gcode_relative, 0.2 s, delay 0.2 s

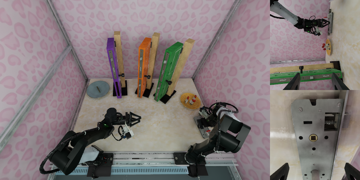R 207 -474 44, 1 -5 -100, 12 -99 6, 92. L 199 32 191, 8 -99 -8, 1 9 -100, 49. Camera -111 59 883, 63 0 -78, -1 -100 0

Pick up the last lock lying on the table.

T1 G91 G1 X-2.1 Y1.5 Z-2.7 A0.6 B0.6 C0.0 S91.6
T2 G91 G1 X0.0 Y0.0 Z0.3 A0.0 B0.0 C0.0 S49.7
